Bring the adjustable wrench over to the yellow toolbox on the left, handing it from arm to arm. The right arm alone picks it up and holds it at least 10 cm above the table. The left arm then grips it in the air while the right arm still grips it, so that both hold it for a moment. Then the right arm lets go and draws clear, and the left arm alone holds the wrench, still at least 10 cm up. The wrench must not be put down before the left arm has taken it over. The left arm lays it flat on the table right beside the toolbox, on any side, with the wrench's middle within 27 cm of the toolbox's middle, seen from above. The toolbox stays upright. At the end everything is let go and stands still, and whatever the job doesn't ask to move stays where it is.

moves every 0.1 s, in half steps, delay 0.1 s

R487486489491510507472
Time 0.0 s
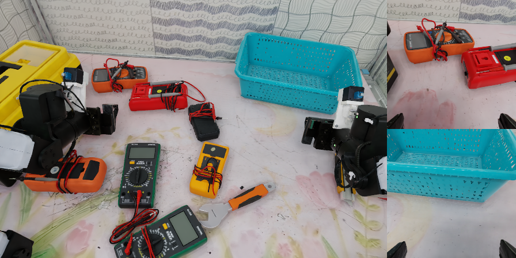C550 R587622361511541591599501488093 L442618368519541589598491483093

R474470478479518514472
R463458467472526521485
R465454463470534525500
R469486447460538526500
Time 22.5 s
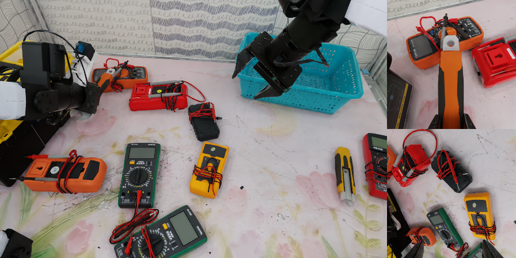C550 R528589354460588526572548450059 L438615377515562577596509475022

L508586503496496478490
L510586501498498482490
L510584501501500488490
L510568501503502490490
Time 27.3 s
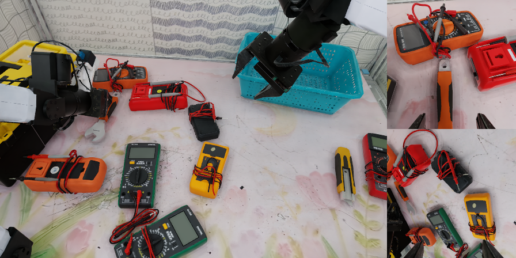C550 R528589354459587527572548450059 L441619378519562577597498478050

hold
hold
hold
hold
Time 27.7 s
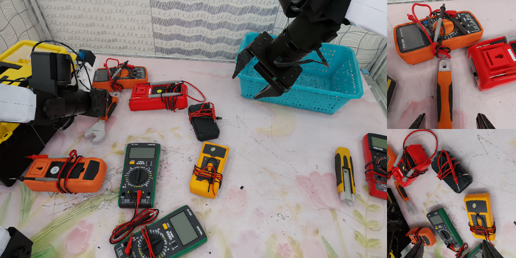C550 R528589354459587527572548450059 L441619378519562577597498478050

done
